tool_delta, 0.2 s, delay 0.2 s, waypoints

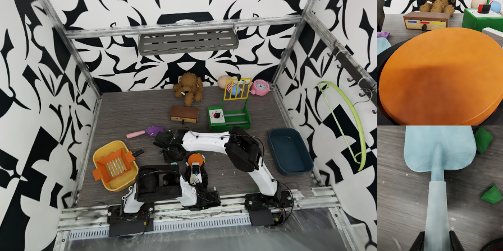R -98 888 399, -21 97 14, 94 16 30, 23. L 15 903 351, -2 26 96, 100 0 2, 62. Camera 940, -2 83 56, 100 2 0

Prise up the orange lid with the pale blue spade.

R484466489504522527477 L500499500500499499459
